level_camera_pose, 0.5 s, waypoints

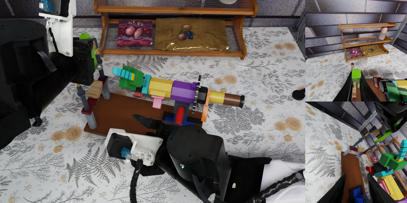R -32 438 248, -66 32 68, 36 -65 66, 50. L -131 325 378, 24 26 94, 97 0 -24, 17. Camera 590, 1 81 59, 100 -1 0
R492610312434532568536435566050 L467581344524526594597500476017

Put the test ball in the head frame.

R492610312434532568536435566049 L467582345522528593597499477000
